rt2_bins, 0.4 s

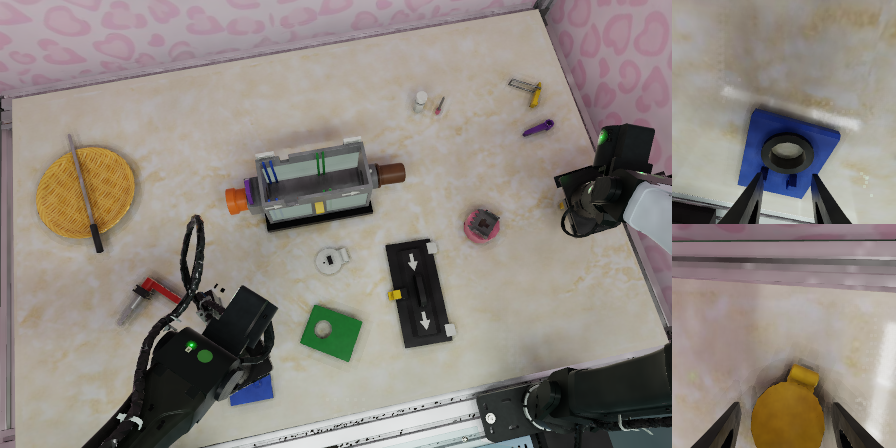R 313 -480 22, 20 -30 -93, -98 -8 -19, 64. L 159 150 42, -4 0 -100, 27 -96 -1, 34. Camera 156 3 767, 27 -6 -96, -21 -98 0

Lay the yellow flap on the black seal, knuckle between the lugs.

0 128 128 128 128 128 128 164 128 128 128 128 128 128 164
